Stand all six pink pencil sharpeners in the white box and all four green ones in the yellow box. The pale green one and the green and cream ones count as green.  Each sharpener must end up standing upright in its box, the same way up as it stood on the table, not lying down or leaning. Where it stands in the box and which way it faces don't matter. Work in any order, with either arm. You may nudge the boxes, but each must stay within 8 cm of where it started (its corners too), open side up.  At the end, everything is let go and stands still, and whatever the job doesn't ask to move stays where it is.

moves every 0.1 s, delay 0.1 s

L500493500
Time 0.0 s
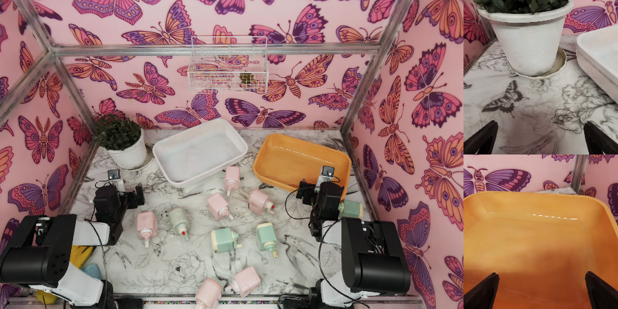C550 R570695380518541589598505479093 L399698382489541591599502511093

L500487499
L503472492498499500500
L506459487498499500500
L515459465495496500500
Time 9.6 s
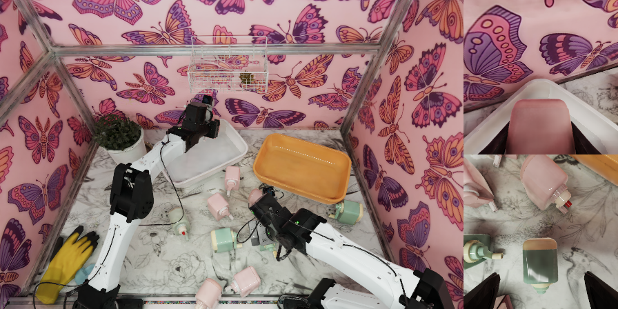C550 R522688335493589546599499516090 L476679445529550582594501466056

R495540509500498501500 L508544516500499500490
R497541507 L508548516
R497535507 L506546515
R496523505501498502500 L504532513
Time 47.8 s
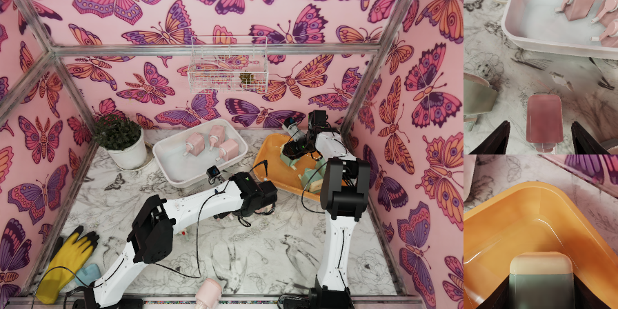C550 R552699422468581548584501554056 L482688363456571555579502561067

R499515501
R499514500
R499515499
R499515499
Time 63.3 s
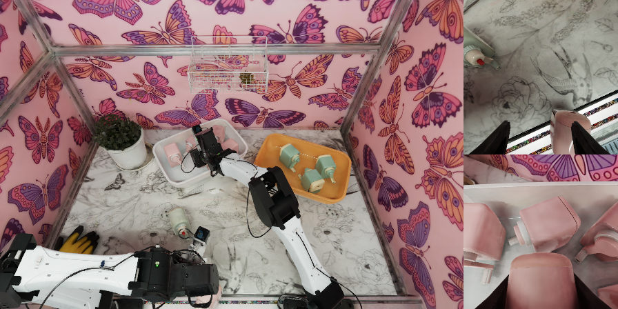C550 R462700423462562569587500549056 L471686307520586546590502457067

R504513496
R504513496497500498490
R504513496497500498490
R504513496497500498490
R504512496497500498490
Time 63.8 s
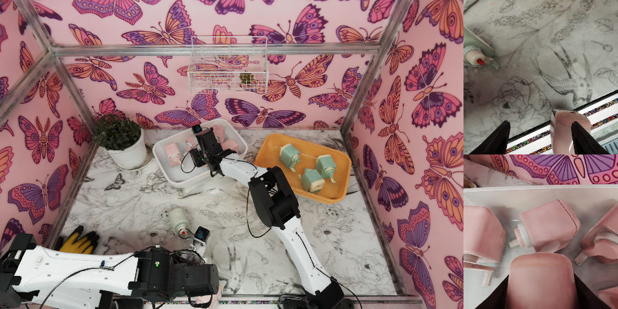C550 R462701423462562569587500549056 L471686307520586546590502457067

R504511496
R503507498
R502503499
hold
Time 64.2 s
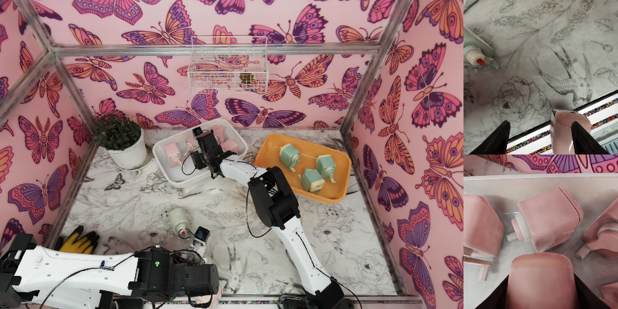C550 R462703422462563568587500549056 L471686307520586546590502457067

hold
hold
R501500500500500500522
R501499500500500500522
R500499500500500500520
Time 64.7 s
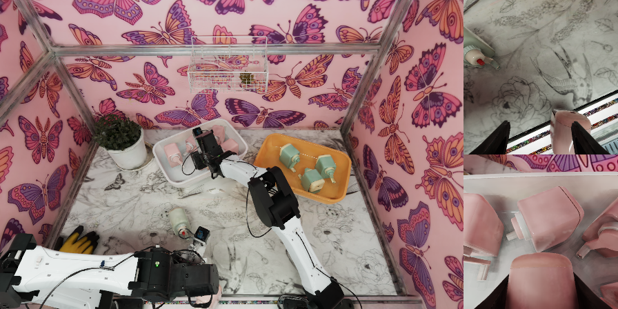C550 R462704422462563568587500549067 L471686307520586546590502457067

hold
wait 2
R501491500 L501499498
R501483500 L502498496499501500500
R501467499 L504498488499503500500
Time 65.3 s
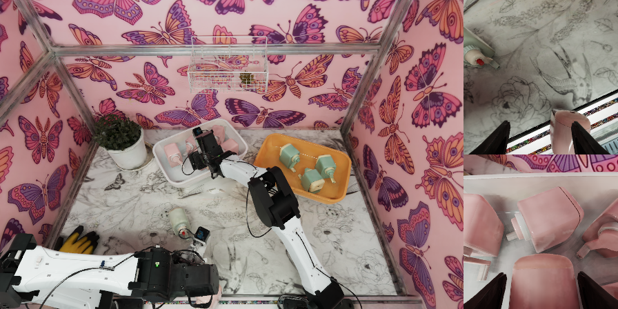C550 R463704422463564567587500549077 L471685307521586546590502456067

R500450499500500500500 L505499481498504501500
R499443491499500499500 L506504473498505501500
R500441482498501499500 L507508471497504501500
R498450456494503496500 L505510475498503501500
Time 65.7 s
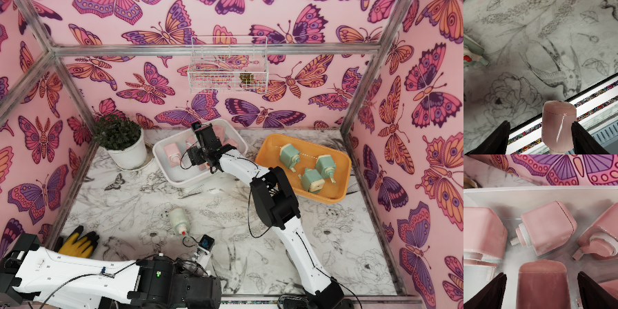C550 R463694422464566566587500548077 L474686299524587544586502449067

R493457435492504494500 L504510480498502501500
R489468416489505492500 L502506489
R491480407487506491500 L501503495
R497493406485508490500 L501501499
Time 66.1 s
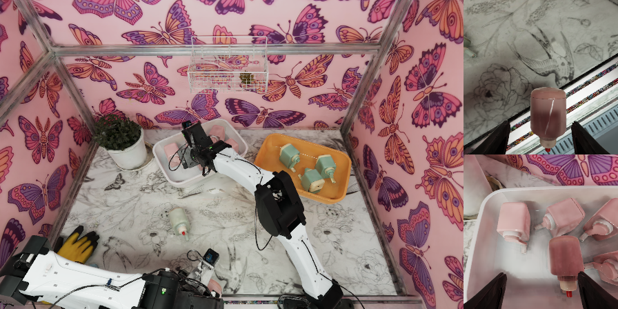C550 R457683404467571562588500548077 L475688294524587542584503446067

R503502409485510489500
R505509411485510489500
R505513411486510489500
R502515416487508491500
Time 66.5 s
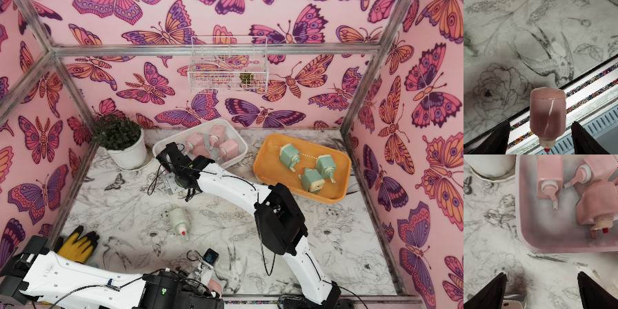C550 R451684375475582552589499545077 L475688294524587542585503447067

R499515422489507493500
R500509445492505496500
R502503466495505498500
R507497486498504499500
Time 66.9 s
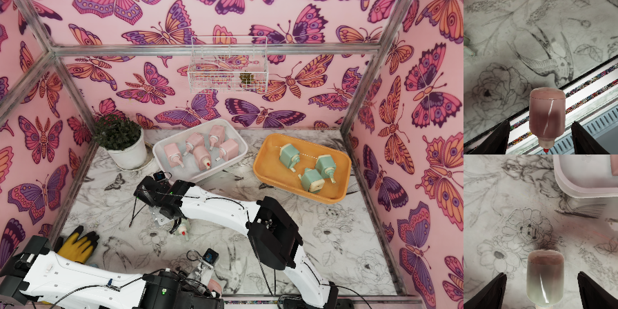C550 R445690350480589542590499544077 L475688294524587542585502448067

R510495496500504499500
R510495497500503498500
R510495498
R510494499
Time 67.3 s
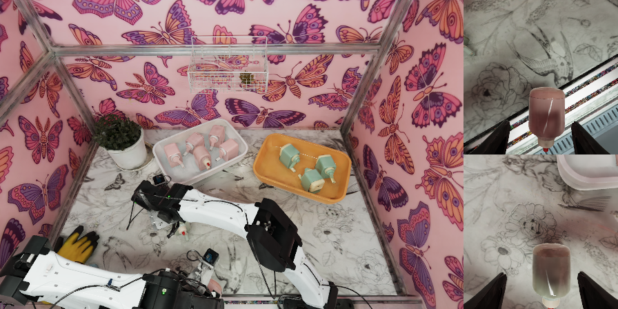C550 R445691349480589541591500542077 L475688294524588542585502447067

R510494499
R509493499
R507493499
R504495500
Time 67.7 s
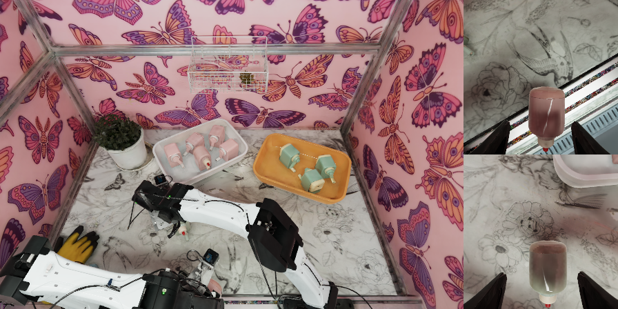C550 R447689349482589542591499541077 L475688294524588542585502447067

R502499500
R501502500
R500502500
hold
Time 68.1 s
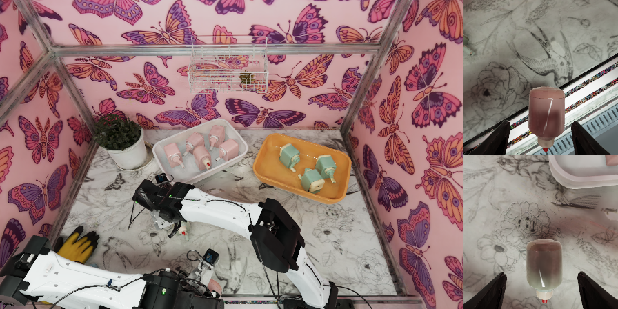C550 R448689349483589542591498540077 L475688294524588542585502447067

hold
hold
R498508502500500501510 L503508500500501500521
R497516505500500501510 L506515500500501499521
R496528507500500501506 L509528500500502499511
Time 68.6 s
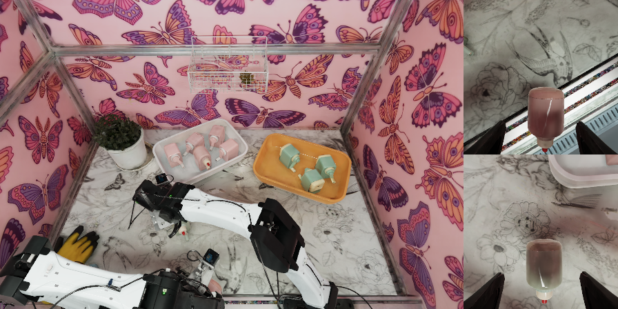C550 R448690349483589542591498540087 L477689294525587542585501447087

R494536510 L509539501
R493539511 L505541502
R493542510 L504537504
R493536507 L502525503
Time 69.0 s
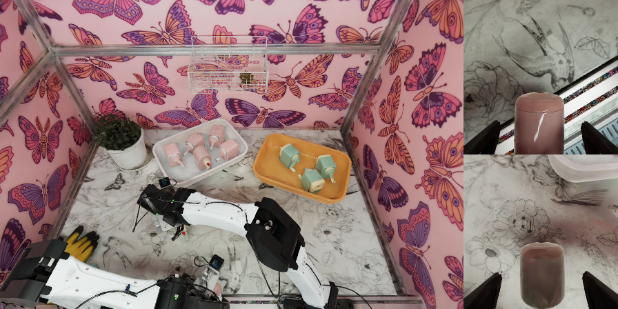C550 R449698351483589543592499539087 L478700294524588541585502447088

R494530504 L501517503500501500500
R494521503 L500510502
R495516503 L498507502
R497516502 L495506501
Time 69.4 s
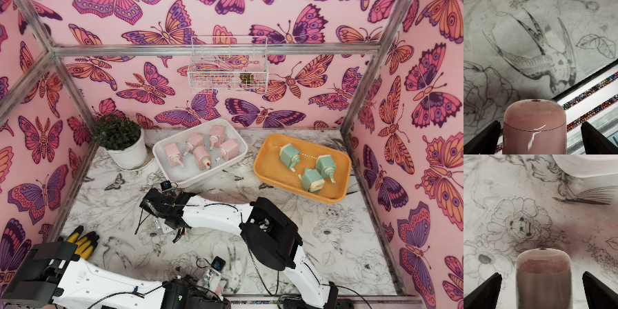C550 R448701351481588544592500539087 L480703294526587541584500446088

R498516502499499498500 L494506501
R499516501498499497500 L494506501
R500511500 L494506501
R499503500 L494505501
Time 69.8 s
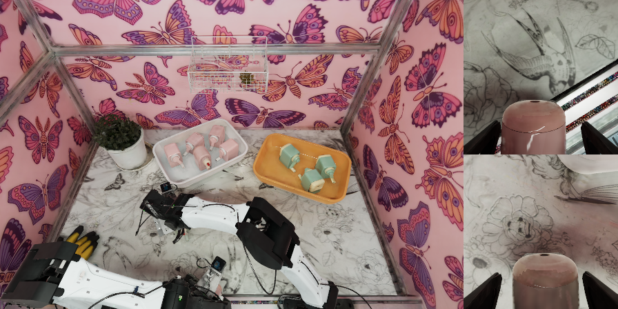C550 R448707352484589542592498540087 L479704294525588541584501446088

R498495500 L496503501
R498494500 L498502501
R498494500
R498494500
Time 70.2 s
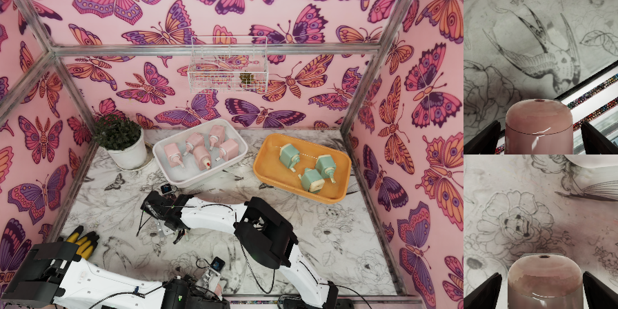C550 R448707351484589542592498540087 L478705295524588541584502446088

R498495500
R499496500
R500498500
hold
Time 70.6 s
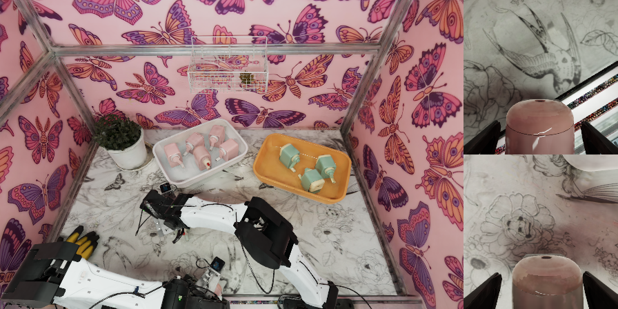C550 R447706352483589542592498540087 L478705295524588541584502446088

hold
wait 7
R500498500501500501460 L500500500500500500460
R500499500501500500460 L500500500500500499460
R500499500501500500460 L500500500500500499460
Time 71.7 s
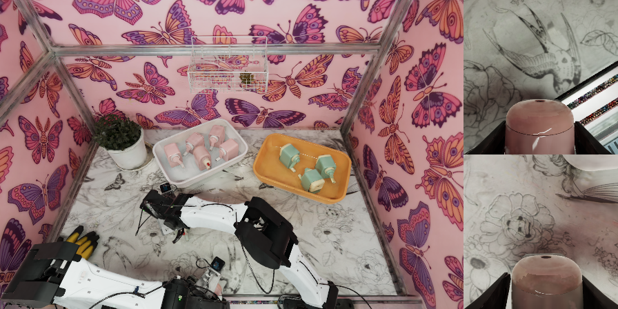C550 R447706352483589542592498540063 L478705295524588541584502446063

R500499499500500501460 L500500500500500499460
R500499499500500501460 L500500500500500500460
R500499499500500500460 L500500500500500500460
R500490499 L499491500
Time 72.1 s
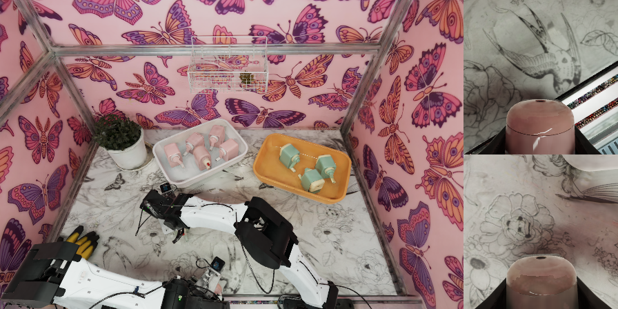C550 R447706352483589542592498540056 L478705295524588541584502446056

R501481499 L498482500
R504459500 L497461500500500501490
R506438502500500499490 L496440501500500502490
R521418513 L500425501
R539409523500498501490 L497424502
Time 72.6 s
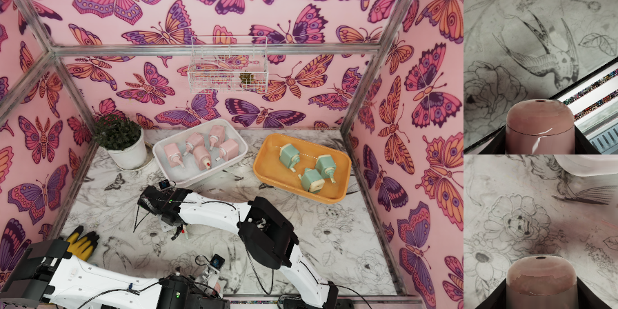C550 R448694352484590541591498540056 L479693294524588540584502446056

R565425537499497500490 L489442510501502502490
R579443548499496499490 L485458519501503504490
R582468551499494499490 L484468543501509502490
R579486548499492498490 L487467562500514499490
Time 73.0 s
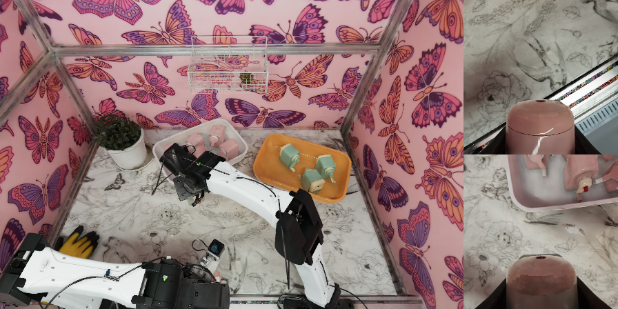C550 R467673366481588543593501538056 L478681298524589540584502445056

R573497546499490499490 L490465578501520495490
R568498549501489501490 L494467582503526493490
R567498552503489503490 L498472581505530493490
R568498553504489504490 L502473582506532492490
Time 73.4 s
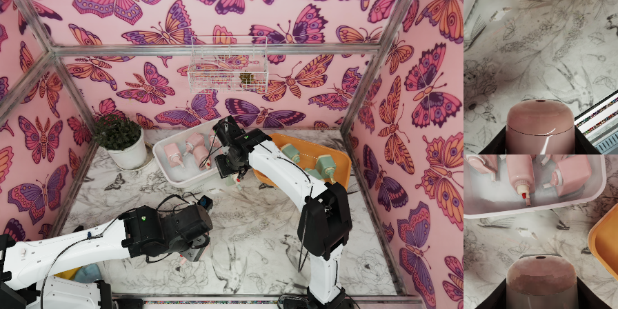C550 R496672382483590540593500538056 L469675326526590536581500441056

R569503553504490503490 L504474585507531491490
R569509553503490502490 L504476589507530491490
R559516548502492501490 L501481589507528492490
R550521544501494500490 L499484588507526492490
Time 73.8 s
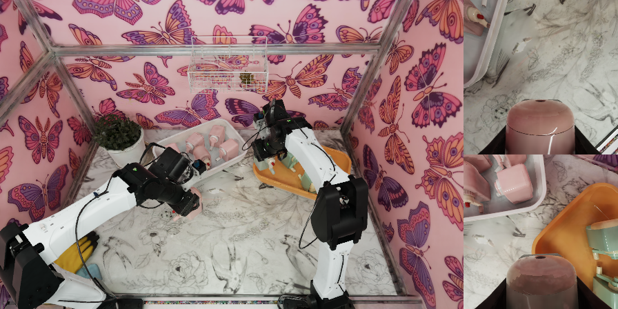C550 R528674401482589542593501538056 L462673360534589529569498427056

R527517528500495500490 L496489586507524493490
R508508517501495501490 L492493584505523494490
R495501509501494502490 L490498578504520496490
R492498507502495502490 L489502572502517497490
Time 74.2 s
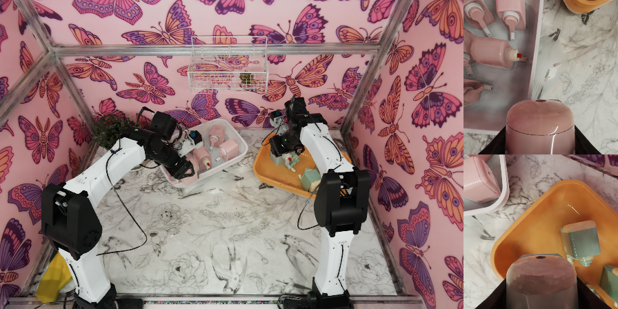C550 R538678406484590540592499539056 L457676391540588526557498418056

R493499507501496502490 L490502547501512499490
R494501506501497502490 L493500526500507501490
R494501506500497502490 L499495504499505500490
R493502506500498502490 L505489498500504499490
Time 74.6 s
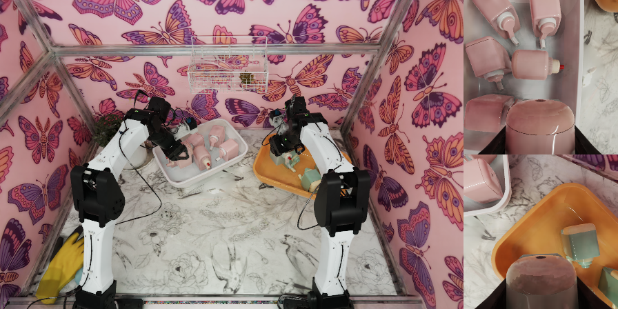C550 R537678406483590541592499540056 L451680405539589524553499415056

R494502505 L507488499501503498490
R496504502 L508489500502503497490
R497503501 L508489501502503497490
R498500501 L508490502502502497490
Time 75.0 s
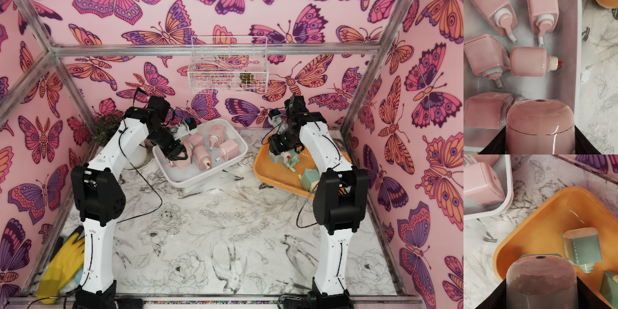C550 R536678407481589541591500541056 L451680405539589522552499415056

L508491502502502497490
L507494501501502497490
L506498499
L504500499
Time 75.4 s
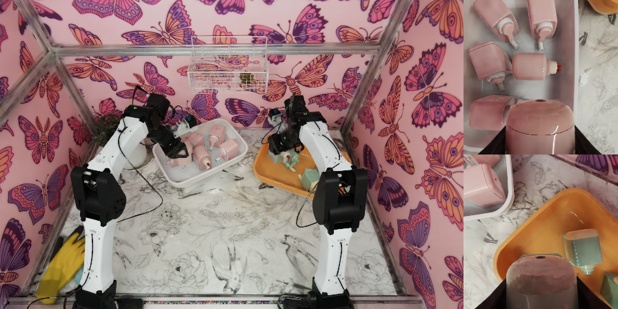C550 R536678408481589541591500541056 L452677405541588524551500414056

hold
hold
hold
hold
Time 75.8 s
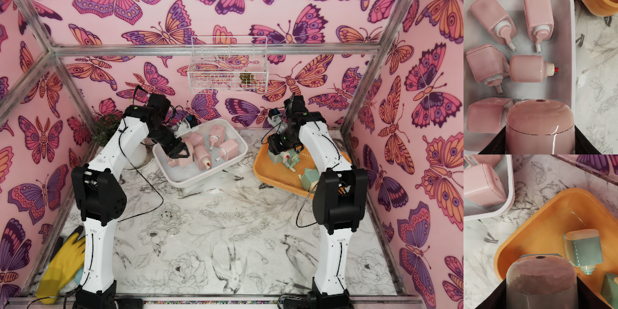C550 R536678408481589541591500541056 L453677405542588523550499414056

R499509500 L501509501
R499517501501500500490 L503517501501499500490
R498534502 L505533502
R498546502502500500490 L506541503503499500490
R499548503 L505536506506499499490
R499545507505500501490 L503530510509498498490
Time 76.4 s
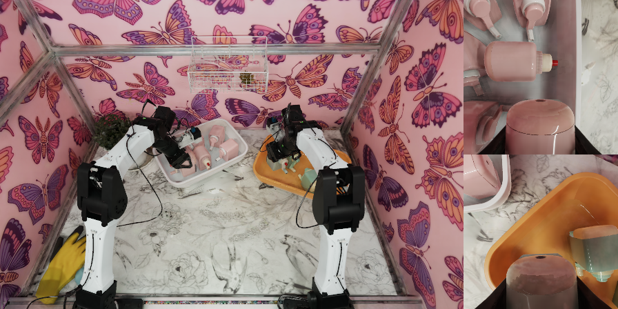C550 R536689406481590538591501542056 L454693402541590517549494413056

R500536508505500501490 L500519512509498498490
R500531508504500501490 L500511512509498499490
R500522505 L500500511508498499490
R501515502 L498500506505498500490
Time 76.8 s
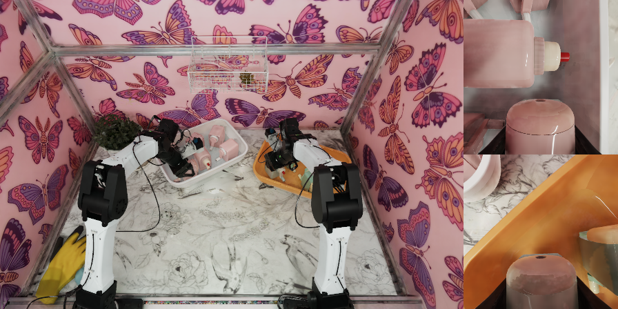C550 R535702407481590540591501542056 L455704403542589520549497413056

R501509501 L497498503503498500490
R501506500 L497497501502498500490
R502505499 L497497500
R502506498 L496497499
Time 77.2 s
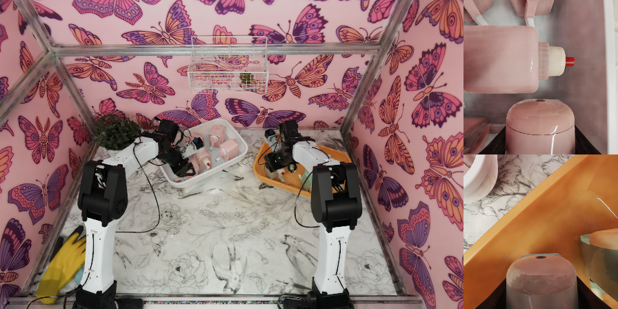C550 R535702408481589542591500542056 L455704404543588522549498413056

R502507497 L496497499
R502507497 L496497499
R502505497 L496497499
R502502499 L496497499
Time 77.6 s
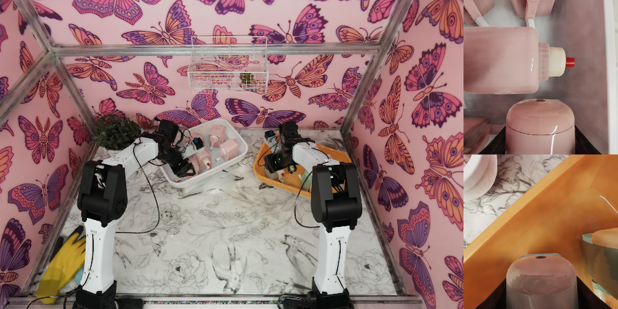C550 R535704407480589541591501542056 L455704405543587522549499413056

L497497499
L497497499
L498497499
L498497499
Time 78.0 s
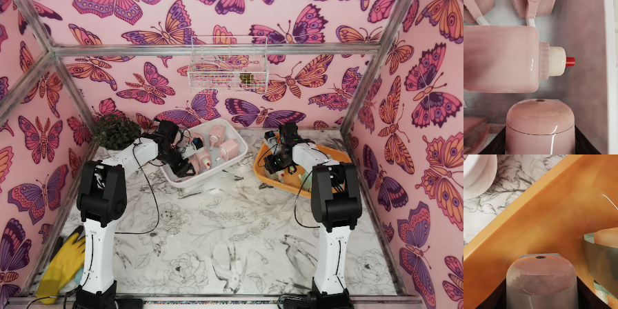C550 R535704407480589541591501542056 L455704404543587523549498413056

L498497499
L499498500
L500498500
L501498501
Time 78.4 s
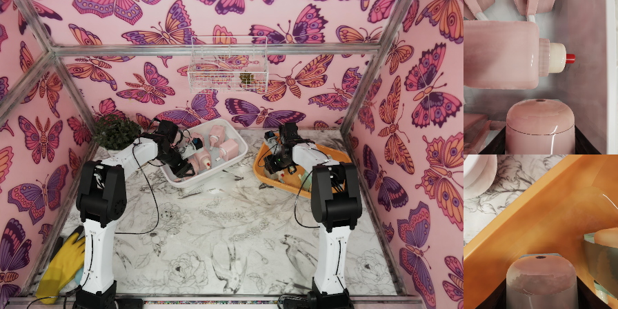C550 R535704407480589541591501542056 L454704404542588522550498413056

L501498501
L501498501
L501498501
L500498502
L500498502
R500499500500500500524 L501498501501500500514
R500499500500500500524 L501498501501500500512
R500498500500500500521 L501498502501500500511
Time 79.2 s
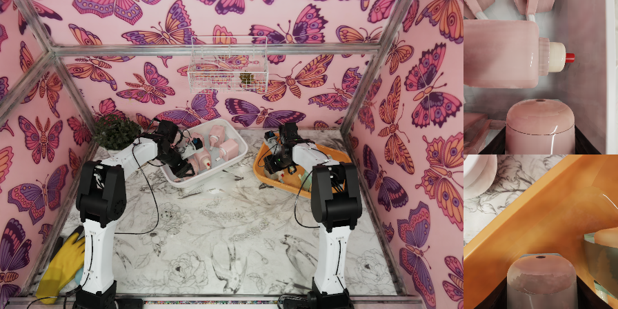C550 R535704407480589541591501542068 L454703404542588523550499413062

hold
L500505501
L500506501
R500490499 L500497500
R500482499499500499500 L499489499
R501466498 L499472498498500501500
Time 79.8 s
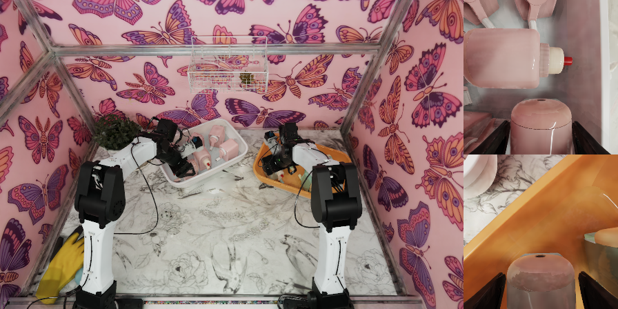C550 R535704406480590540591501542079 L454701404542588524550499413068

R501450499499501499500 L498457496
R503447491 L495451485
R504451483 L490455472496500501500
R509465461497501499500 L483466454495500501500
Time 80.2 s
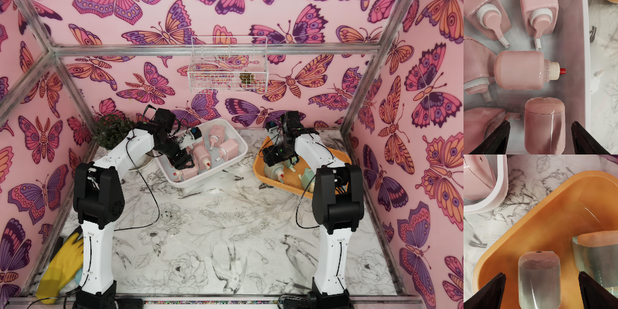C550 R535689407480588542591500542079 L454687404542587525550501413068

R511475447497501499500 L479476445496500501500
R513486438 L478491442496501501500
R512494439498500499500 L479498449
R510501459 L485503467
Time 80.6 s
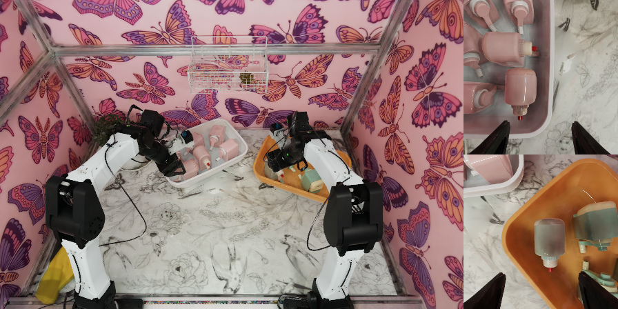C550 R537680389480589542591500542079 L448680386542588523551499414068

R507506475 L491506480
R504507491 L496506493
R503507497 L498505497
R502504499 L499503499
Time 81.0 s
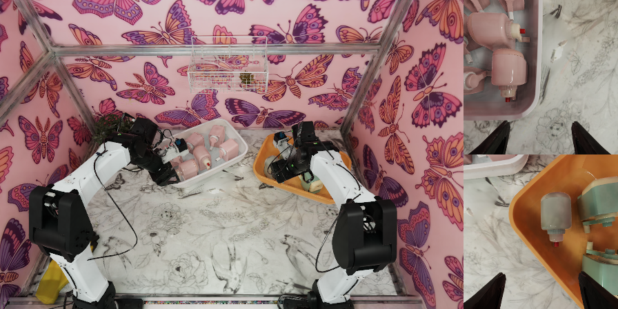C550 R539681383480589540590500543079 L446681381541588523551499414068

R502502500 L499502499
R502502500 L499502499
R502503500 L499502498
R502502500 L499502498
